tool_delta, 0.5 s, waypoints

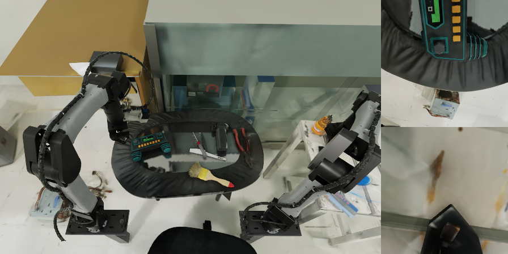R 516 712 393, -1 100 1, 11 1 -99, 3. L -248 711 457, -1 100 0, 28 0 -96, 93. Camera 872, 1 83 56, 100 -1 0

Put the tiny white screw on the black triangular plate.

R499499508499499501497 L500500499500500500501
